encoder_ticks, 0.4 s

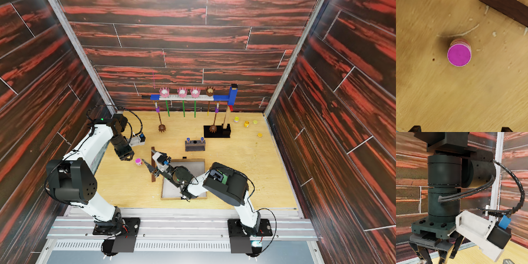R joints 64 117 52 83 7 -7, 249 163 229, 52 80 29, 82 -56 7, 55. L joints 0 96 81 -73 0 54, 307 304 139, 4 0 -100, -81 -58 -3, 59. Camera -112 -47 859, 63 -2 -78, 0 -100 2
2776,3383,2642,2992,2130,1971,55,2047,3135,2972,1212,2050,2665,59

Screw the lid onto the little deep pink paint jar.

2776,3383,2642,2992,2130,1971,56,2062,3107,2988,1163,2052,2690,60
